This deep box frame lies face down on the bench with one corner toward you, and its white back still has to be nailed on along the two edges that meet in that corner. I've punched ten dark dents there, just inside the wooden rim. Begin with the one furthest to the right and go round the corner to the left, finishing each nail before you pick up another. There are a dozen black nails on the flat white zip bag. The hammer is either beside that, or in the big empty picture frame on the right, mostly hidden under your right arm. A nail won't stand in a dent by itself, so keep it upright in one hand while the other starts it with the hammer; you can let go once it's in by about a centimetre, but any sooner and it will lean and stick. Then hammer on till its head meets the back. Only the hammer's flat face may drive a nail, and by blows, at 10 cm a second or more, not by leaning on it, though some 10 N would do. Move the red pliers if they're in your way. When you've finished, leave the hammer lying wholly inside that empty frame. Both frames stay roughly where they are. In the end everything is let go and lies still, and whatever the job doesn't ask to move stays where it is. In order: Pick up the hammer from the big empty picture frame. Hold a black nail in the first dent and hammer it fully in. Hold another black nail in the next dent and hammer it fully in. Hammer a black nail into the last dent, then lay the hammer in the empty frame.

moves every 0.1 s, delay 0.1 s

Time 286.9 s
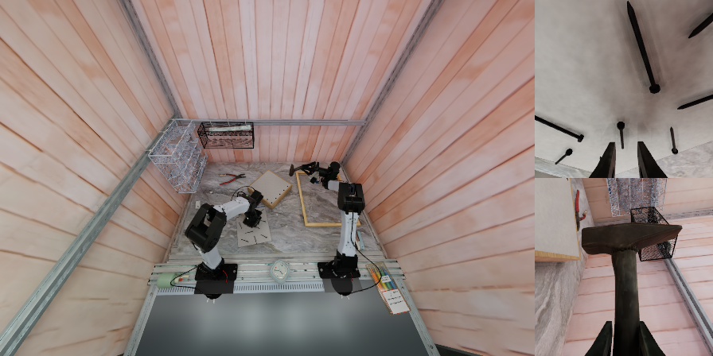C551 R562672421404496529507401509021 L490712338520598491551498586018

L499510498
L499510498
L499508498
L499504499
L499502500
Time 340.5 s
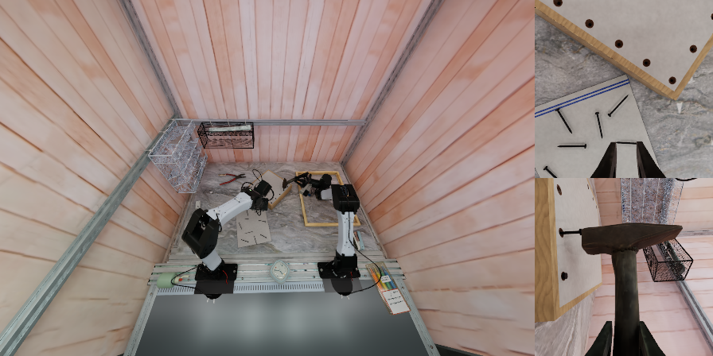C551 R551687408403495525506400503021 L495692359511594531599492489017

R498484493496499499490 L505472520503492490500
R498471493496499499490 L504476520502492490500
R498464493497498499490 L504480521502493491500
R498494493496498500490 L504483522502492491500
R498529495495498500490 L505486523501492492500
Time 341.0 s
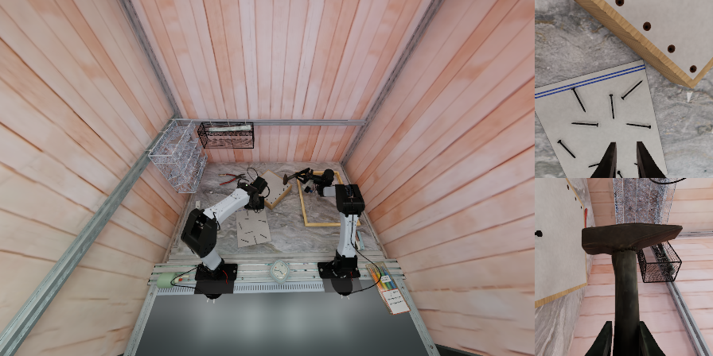C551 R551673407403495525505400501021 L489690356508597521600492498017

R498557496493498500490 L505489524501493492500
R497571496492498500490 L505491525501493492500
R498576496492498500490 L504492525501492493500
R498571495494498500490 L504493526501492493500
R498536494497498500490 L504495527501492493500
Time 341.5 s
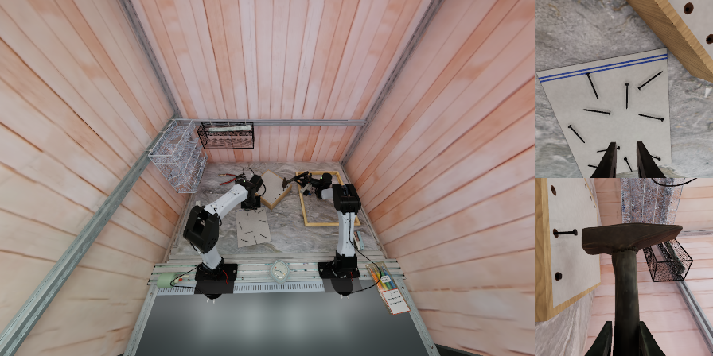C551 R551688408403496525506400505021 L484692355505600508600494506017

R498510493 L504496527501492494500
R498499492495499499490 L504497527501493494500
R498485492495499498490 L504498528501493494500
R498472492495499499490 L503500528500492494500
R498464493497499499490 L502500528500492495500
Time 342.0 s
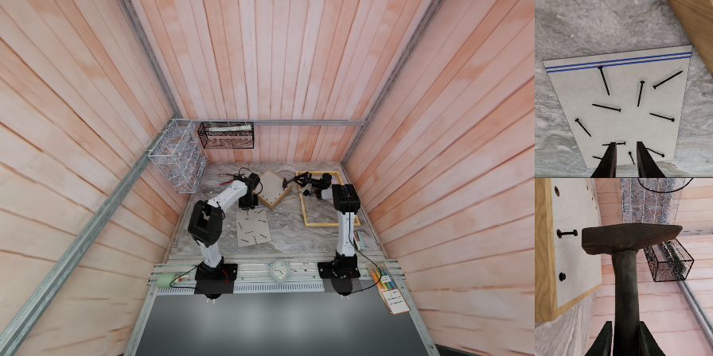C551 R551682408403496525505400504021 L480695355504600496599497514017

R498495494496499499490 L502502527500493495500
R497530495494499499490 L502502526500493495500
R497558496492499499490 L502503526500493496500
R497573497492499500490 L502505526500492496500
R498580496492499500490 L502506526500492496500
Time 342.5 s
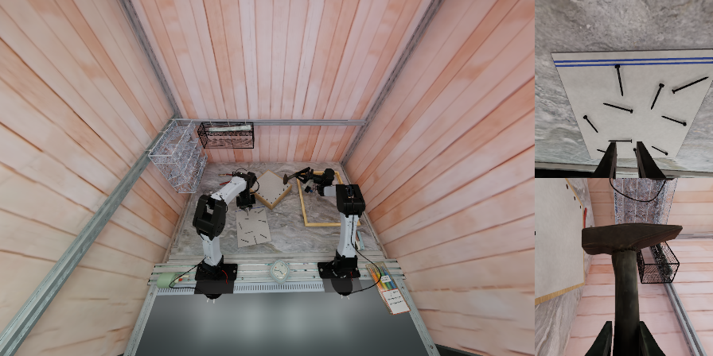C551 R551680408403496525505400502021 L476698355502599483598501520017

R498577495494499500490 L501508525500492496500
R498538494496499500490 L501509525501493496500
R498511493 L502510525502493497500
R498501493496499499490 L504510525503494497500
R498500493495499499490 L506507526505495496500
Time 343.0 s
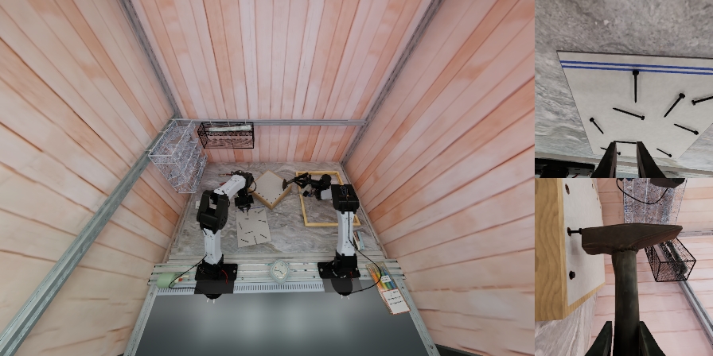C551 R551688408403496525505400504021 L473702355502596473597505525017

R498493492496499499490 L507506526507496496500
R498489492496499499490 L507505526509496496500
R498490492496499499490 L507506526509496496500
R498493493495499500490 L507507526509497496500
R498499493495499500490 L507509526509497496500
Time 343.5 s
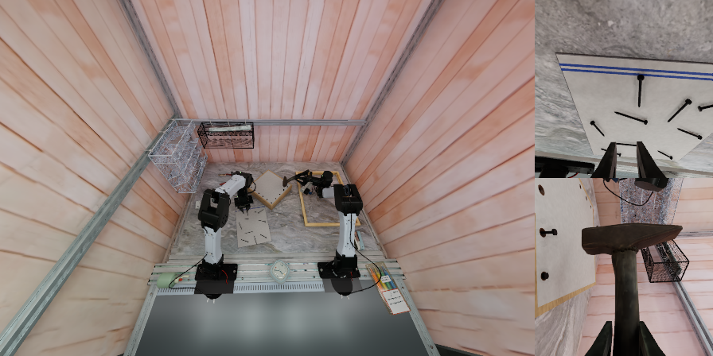C551 R551680408403496525504400502021 L472703355502596471596506526017

R498503493494499500490 L507509526509497496500
R498504494494499500490 L507510526509497496500
R498502494494499500490 L507510527510497496500
R498500494495499500490 L507510527510497496500
R498500494496499500490 L508509527510497496500
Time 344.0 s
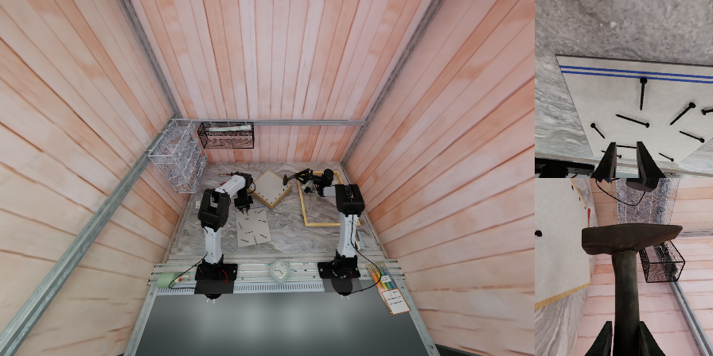C551 R551677408403497525504400504021 L472705355502596471596506527017

R498503494496499500490 L508507527510497496500
R497506494496499500490 L508507527510497496500
R498508494496499500490 L508506527509497496500
R498509494496499500490 L508506526509497496500
R497509494496499500490 L507504525509497496500
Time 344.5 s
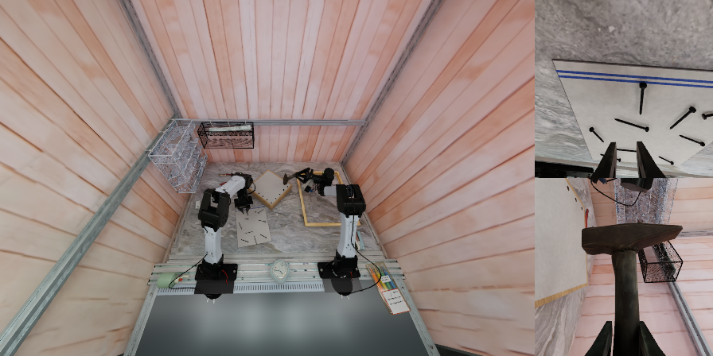C551 R551676407403497525504400504021 L472706356503596471596505527017

R498509494496499500490 L507501522509498497500
R498508495496499500490 L506499518507499498500
R498505496 L504499511505499499500
R498502498 L502500505
R498501498
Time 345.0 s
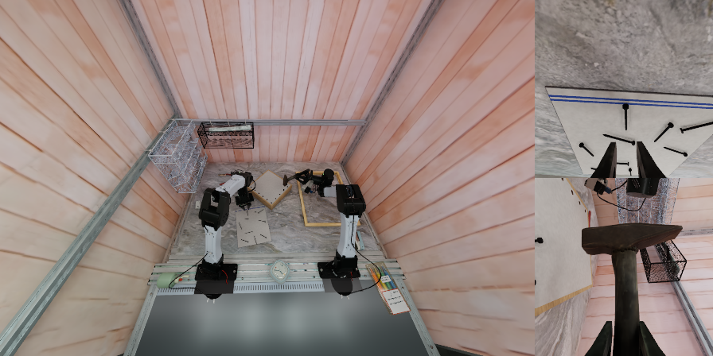C551 R550678406403498525504400507021 L474707362507598480595500530017

L500501498
L500500497
L500500497
L500500497
L499500497
L499500497
L499500498
L499501497
L499500497
R500515500 L499500498
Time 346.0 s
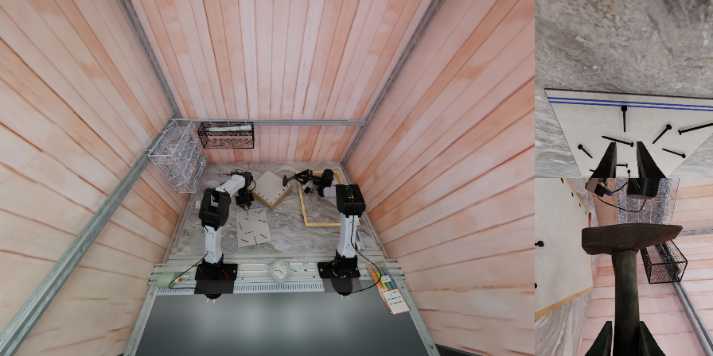C551 R550678406403498524504400508021 L474707362507598479595500530017

R499530500
R499539499500499500490
R499554500
R499565500
R499567500
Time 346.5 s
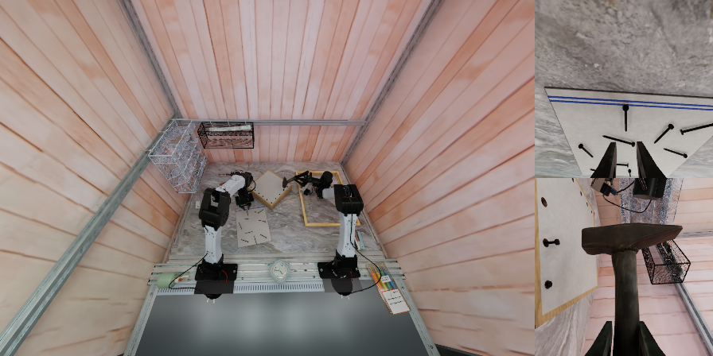C551 R550684406403497524504400506021 L474707361506598479595500530017

R500533500
R499504500
R500493500
R500479500
R500465499
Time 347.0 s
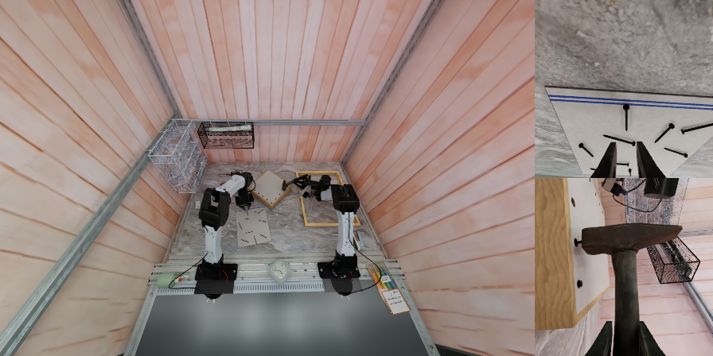C551 R550689406403497524505401509021 L474707361506597479595500530017

R500457500
R500486500
R500520501
R499549502
R500564503
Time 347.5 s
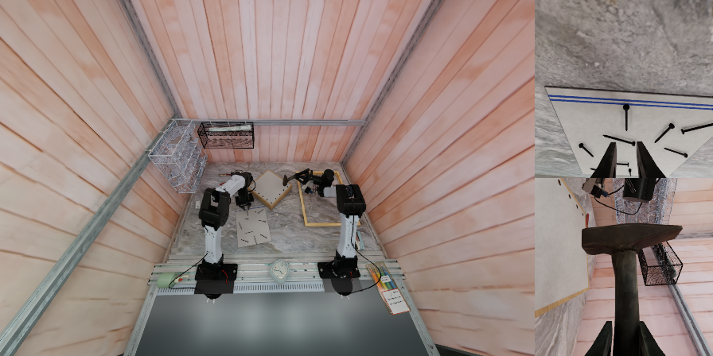C551 R550678405403496523505400505021 L474707361506597479595500530017

R500571502
R500567501
R500530501
R500503501503500498490
R500492501
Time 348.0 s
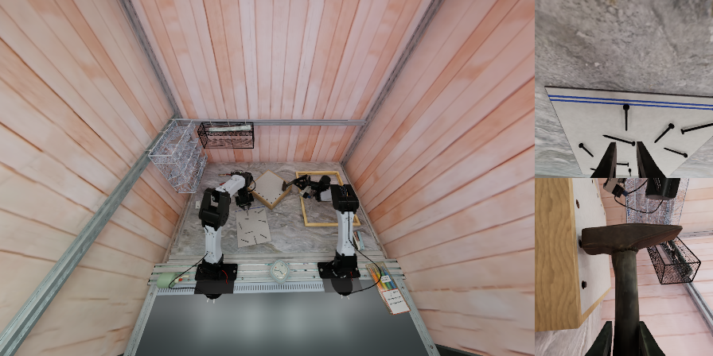C551 R550691405403497523505400507021 L474707361506598479595500530017

R500478501
R500465500
R500459501
R500488501
R500522502
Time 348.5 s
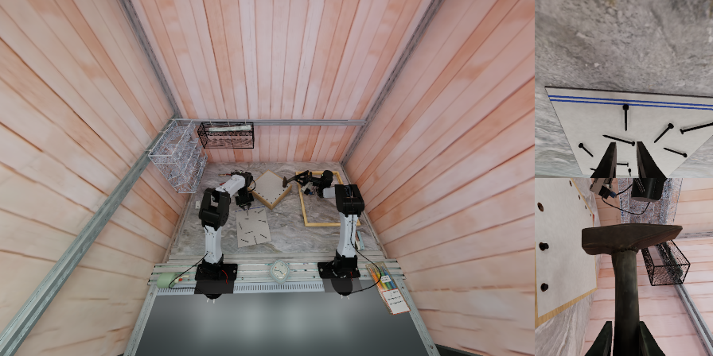C551 R550677405403497523504400505021 L474707362506598479595500530017

R500550503
R500564503
R500571503
R500567502
R500531501
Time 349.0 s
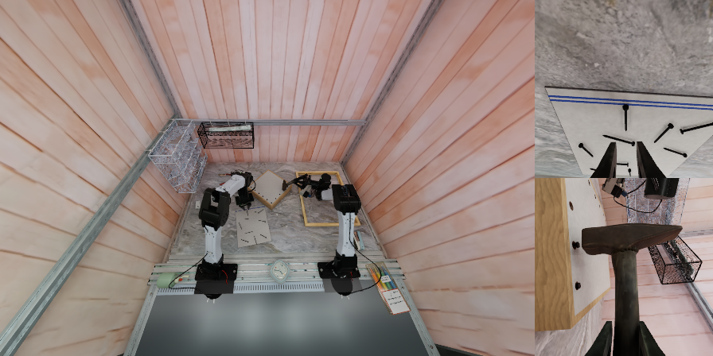C551 R550692405403498523504401510021 L474707362506598479595500530017

R500505501
R500493501
R500479501
R501465501
R501457502
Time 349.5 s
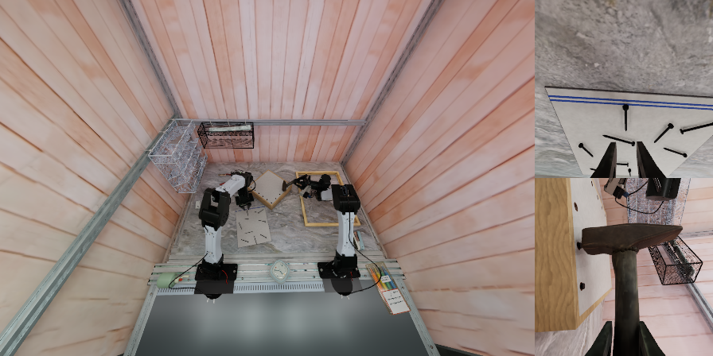C551 R550688405403498523504400509021 L474707362506598479595500530017

R500486502
R500520503
R500549504
R500564504497501499490
R500570503
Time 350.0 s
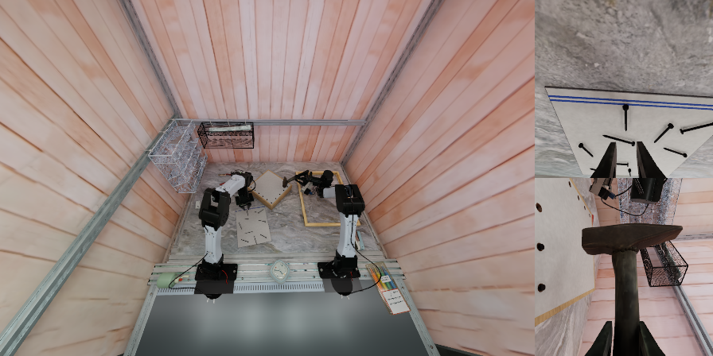C551 R550682405403498523504400506021 L474707362506598479595500530017

R500566503
R500530502 L500506499
R500507502 L501512498
R501497502 L501517497
R501496502 L500517496
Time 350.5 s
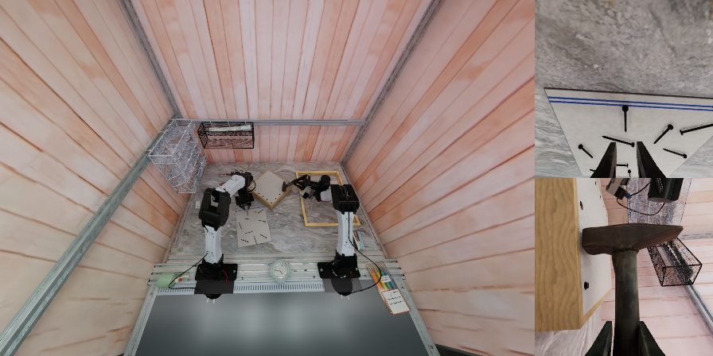C551 R550691405402498522504400507021 L474708361506598479595500530017

R501487502 L500516497
R501482502 L500515499
R501481502 L500514500
R501484502 L500514499
R501490502 L500514498
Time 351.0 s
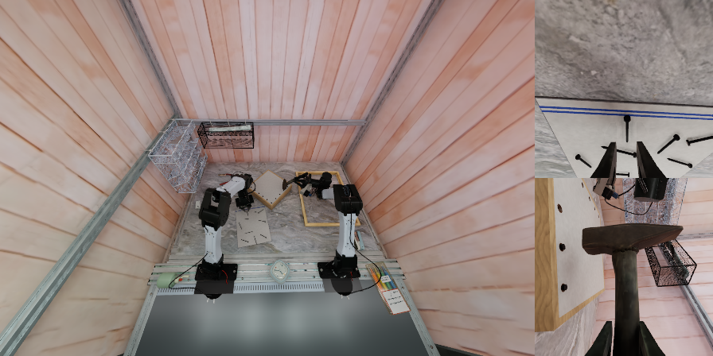C551 R550683405402498522503400507021 L474710361507598480595499530017

R501494503 L500514497
R501496503 L500514497
R501495503 L500513497
R501493503 L500513497
R501492503 L499513496
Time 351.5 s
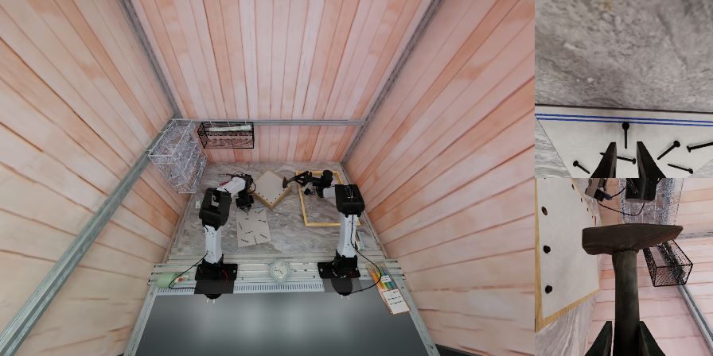C551 R550681405402499522503400509021 L474712362507598481595499530017

R501494503 L499512496
R501497503 L499511496
R501500503 L499510496
R500501503 L500510496
R501501503 L500509497
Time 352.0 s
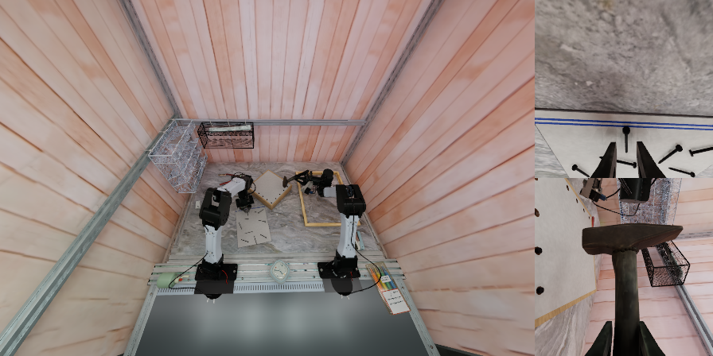C551 R550679405402499522503400509021 L474714361507598480595500530017

R501501503 L500505498
R500501503 L500503500
R500500502 L500502500
L500502500
L500502500
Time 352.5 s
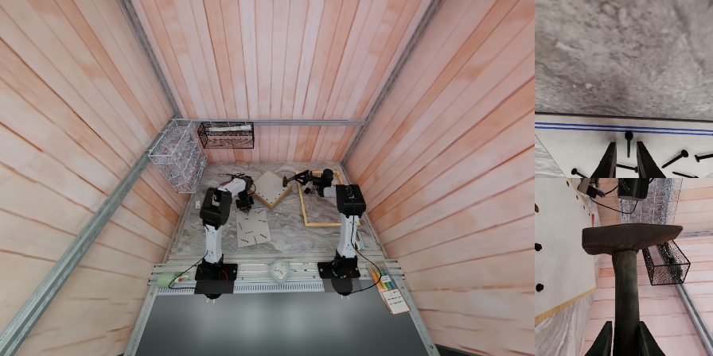C551 R550679405403499524503400508021 L474714361506598479595500530017

L500502500
L500502500
L500502500
L500502500
L500502500
L500502500
L500502500500500500483
L500502500501500500483
L500502499500500500493
L499502499
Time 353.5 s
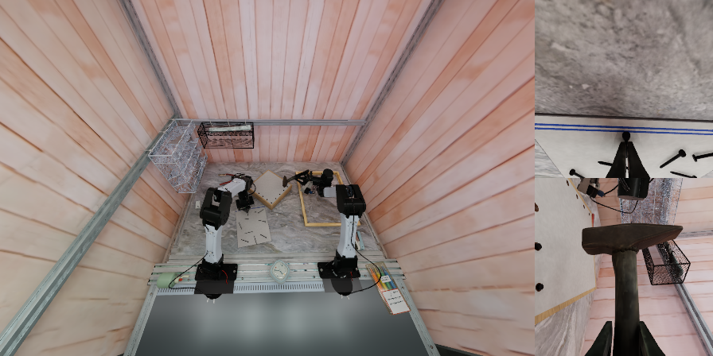C551 R550679405403499524503400508021 L474714361507598479595499530001

L499502499
L499502499
R496492501500498500490 L499491498
R493483502500496501490 L499479497
R490477502499494501490 L499470498507503500499
R489475501498492501490 L500461498515506499499
R492484498497493501490 L503453500522510498499
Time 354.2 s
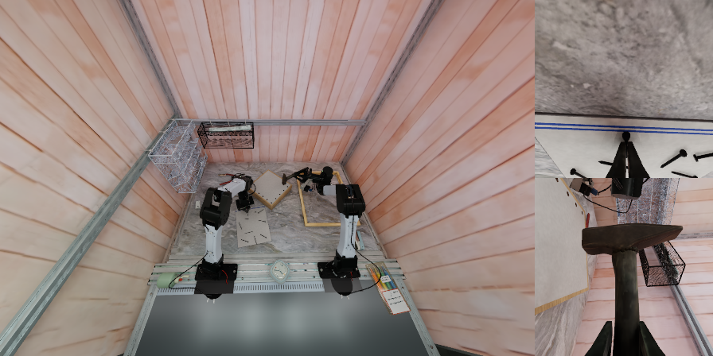C551 R548673408402498521504400506021 L473714359506598480596500529001

R496492497496495501490 L507446506528512496499
R499499496496497500490 L513447516531513495499
R500501497497498500490 L515452518531513495499
R500500498 L518457520531513496499
R500500498 L520458521532513496499
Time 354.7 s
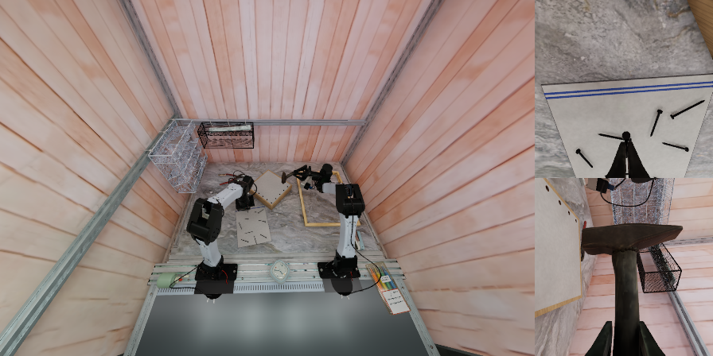C551 R547671407401498517504400507021 L476703359509600505598491516001

L522458523533513495499
L524456526534512495499
L525454528535512494499
L526453529535512494499
L527451529536512494499
